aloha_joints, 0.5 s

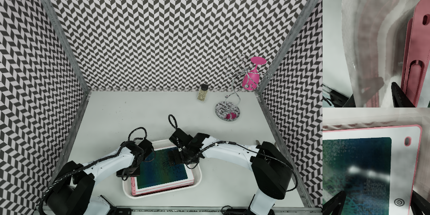R joints 51 103 69 -41 -1 41, 232 -12 46, 14 20 -97, 19 -97 -17, 92. L joints -36 81 44 -62 -20 -46, 174 247 42, 7 36 -93, 15 -93 -34, 37. Camera -120 75 882, 63 0 -77, 1 -100 0
[-0.627, 1.409, 0.767, -1.077, -0.349, -0.796, 0.41, 0.894, 1.794, 1.196, -0.721, -0.010, 0.712, 1.00]

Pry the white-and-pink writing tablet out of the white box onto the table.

[-0.656, 1.453, 0.780, -1.050, -0.359, -0.845, 0.29, 0.897, 1.788, 1.174, -0.672, -0.050, 0.716, 1.00]
